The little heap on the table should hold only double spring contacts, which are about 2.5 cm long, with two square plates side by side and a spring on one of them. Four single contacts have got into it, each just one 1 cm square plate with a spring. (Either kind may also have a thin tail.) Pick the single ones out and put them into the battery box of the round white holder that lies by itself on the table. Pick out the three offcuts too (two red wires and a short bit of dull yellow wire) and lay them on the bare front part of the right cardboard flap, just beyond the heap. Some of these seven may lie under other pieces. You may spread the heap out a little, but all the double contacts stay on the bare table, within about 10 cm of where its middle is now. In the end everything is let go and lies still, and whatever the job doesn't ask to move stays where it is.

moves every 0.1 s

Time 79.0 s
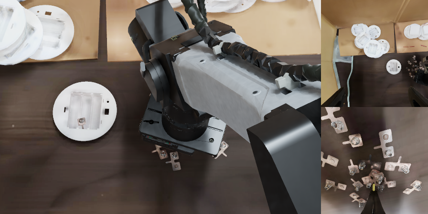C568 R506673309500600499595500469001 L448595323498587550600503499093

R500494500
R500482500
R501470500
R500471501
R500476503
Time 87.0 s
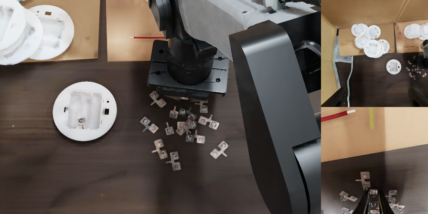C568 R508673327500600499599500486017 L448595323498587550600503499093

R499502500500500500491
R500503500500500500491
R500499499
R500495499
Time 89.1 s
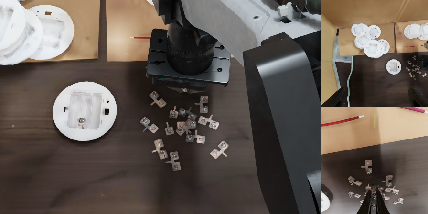C568 R507665327500600499599499487009 L448595323498587550600503499093

R462499497500487502500
R445500495500482503500
R431503493499477504500
R427509491498475504500
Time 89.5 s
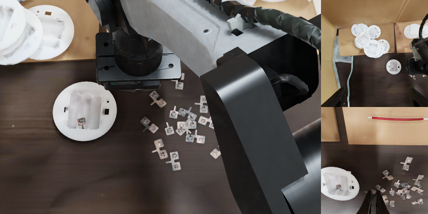C568 R488662326496600503600503509009 L448595323498587550600503499093

R437513491497478503500
R447515492497481502500
R468517495497488501500
R483519497497493500500
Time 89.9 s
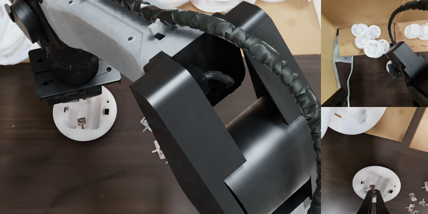C568 R471664323493600501596506528009 L448595323498587550600503499093

R495518499498497499500
R498516501
R499514503499499500508
R500514502499499500508
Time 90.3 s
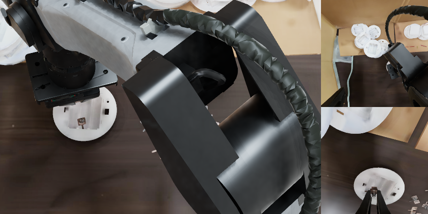C568 R470665323493600501595506529013 L448595323498587550600503499093

R501514501498499500506
R501514501
R501514500
R501514499
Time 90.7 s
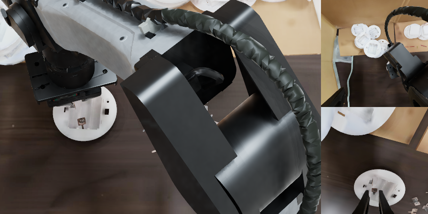C568 R470666323493600501595507530016 L448595323498587550600503499093

R501512499
R501508499
R501504499
R502502499
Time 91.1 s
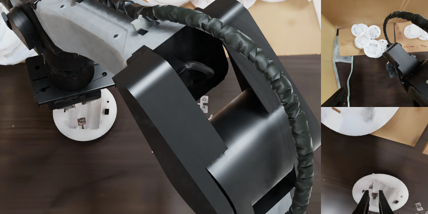C568 R470668323493600500595507531016 L448595323498587550600503499093

R502501499
R502501499
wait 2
R501496500
R501493500
R501489500
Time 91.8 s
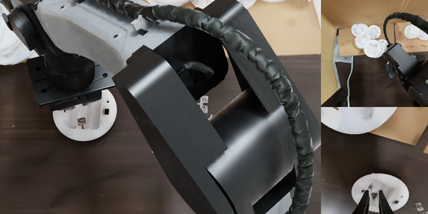C568 R470669323493600499595507531016 L448595323498587550600503499093

R501486500
R506486500501495499500
R510486501501489500500
R525486501502473500500
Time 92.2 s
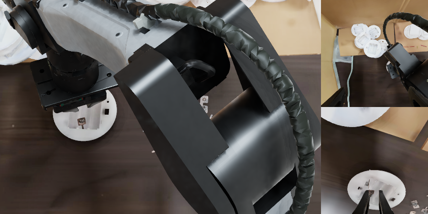C568 R472669322495600497593506536016 L448595323498587550600503499093

R539486499502459499500
R553487495503445498500
R557487495504436499500
R555489495505433499500
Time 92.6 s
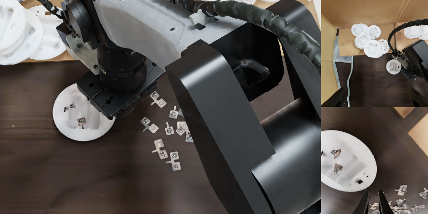C568 R490668320498600494567506574016 L448595323498587550600503499093

R552491498506433499500
R537492501507445500500
R525493503506457501500
R511492505506472501500
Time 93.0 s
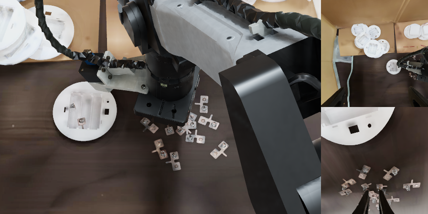C568 R503669320501600495524504597016 L448595323498587550600503499093

R504491506505483501500
R500490505504491501500
R500490504504495501500
R500490504504497501500
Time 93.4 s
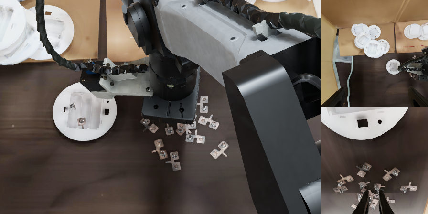C568 R503669320500600497513503599016 L448595323498587550600503499093

R500490503504499500500
R500491502
R501495501
hold
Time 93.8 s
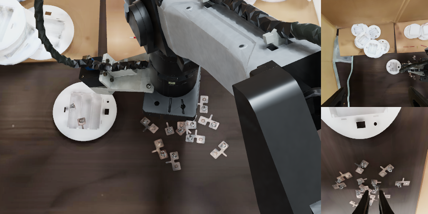C568 R503667321500600500513500599016 L448595323498587550600503499093

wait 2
R501506499
R501510499499501500500
R502514499
R501512500
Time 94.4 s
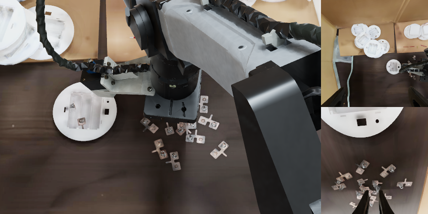C568 R504668321500600500513500599016 L448595323498587550600503499093

R501513501
R500514501
R501516501
R501516500
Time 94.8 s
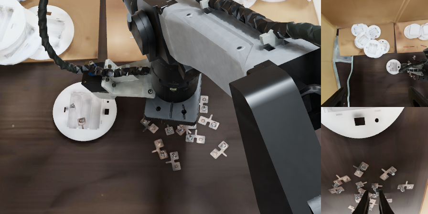C568 R504670321500600501513499599016 L448595323498587550600503499093

R501515500
R501514500
R501512500
R501511500
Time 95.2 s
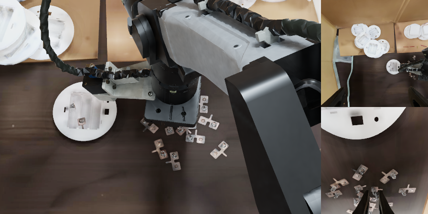C568 R504671321500600502513498599016 L448595323498587550600503499093

R501510500
R501510499
R501510499
R501509499
